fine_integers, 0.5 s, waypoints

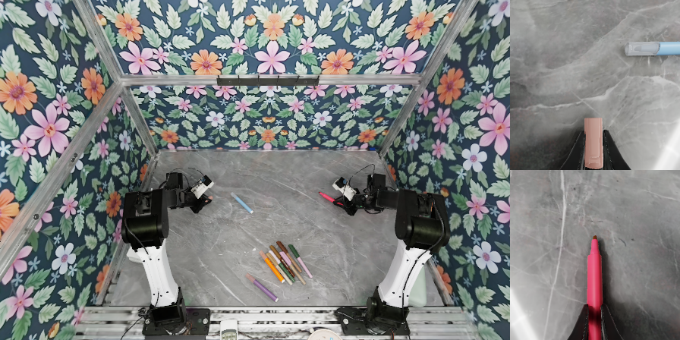R 437 -287 17, 44 55 -71, 77 -64 -2, 14. L 452 269 14, 45 -54 -71, -76 -65 2, 14. Camera -113 57 903, 64 1 -77, 0 -100 -1
43699,-28698,1681,-23829,-11014,-9667,1391,45209,26881,1372,23989,-10955,9705,1408

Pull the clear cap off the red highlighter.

43616,-28696,1480,-23833,-10993,-9616,0,45224,26968,1179,24122,-10936,9670,0
